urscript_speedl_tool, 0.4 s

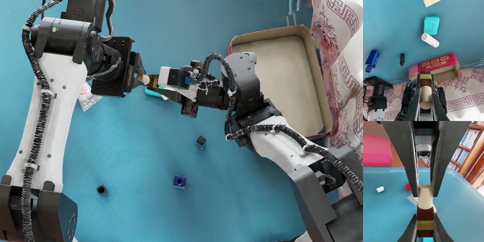R -53 892 285, -95 20 22, 19 -16 97, 18. L -80 853 284, 47 88 6, 16 -15 98, 16. Camera 1058, 0 97 23, 100 0 0

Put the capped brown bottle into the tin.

speedl(in_tool([-0.002, 0.002, 0.002, 0.00, 0.01, -0.01]), a=5) # right
rq_move(240) # right
speedl(in_tool([0.000, 0.006, -0.001, 0.01, 0.00, 1.46]), a=5) # left
rq_move(254) # left
